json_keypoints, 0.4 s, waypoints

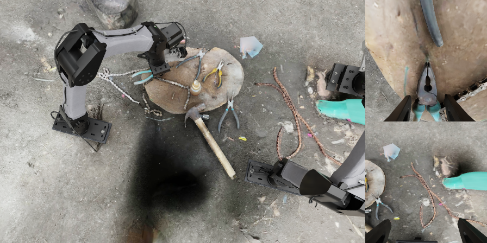R 274 -409 316, 45 2 -89, 3 -100 0, 92. L 295 151 20, 0 1 -100, -81 -59 -1, 46. Camera -97 -49 979, 21 6 -98, 26 -97 0
{"right": {"points": [219.6, -411.0, 422.5, 272.6, -353.0, 315.8, 275.9, -464.9, 315.4]}, "left": {"points": [294.9, 149.6, 140.4, 268.2, 131.8, 20.2, 321.0, 170.6, 20.6]}}

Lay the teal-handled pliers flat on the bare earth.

{"left": {"points": [294.1, 149.4, 129.5, 266.8, 130.9, 9.5, 319.1, 170.4, 9.4]}}
